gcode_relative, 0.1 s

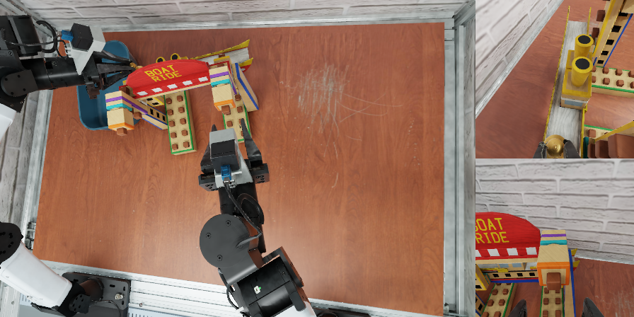R 399 -91 283, 96 24 -17, 23 -97 -7, 44. L 546 160 197, 36 -76 -54, -91 -42 -1, 12. Camera 318 -181 696, 9 17 -98, 7 -98 -17

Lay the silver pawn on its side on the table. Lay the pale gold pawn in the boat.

T1 G91 G1 X0.0 Y0.0 Z0.0 A0.0 B0.0 C0.0 S44.2
T2 G91 G1 X0.0 Y0.0 Z0.0 A0.0 B0.0 C0.0 S0.0
